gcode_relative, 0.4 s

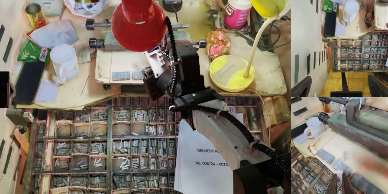R 409 -58 178, 67 52 -52, 60 -80 -3, 8. L 273 271 310, 45 0 -89, 0 -100 0, 94. Camera -36 -48 824, 49 -1 -87, -1 -100 0

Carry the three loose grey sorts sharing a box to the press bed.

T1 G91 G1 X40.2 Y2.2 Z-29.5 A-0.1 B0.4 C0.2 S0.0
T2 G91 G1 X0.0 Y0.0 Z0.0 A0.0 B0.0 C0.0 S94.0
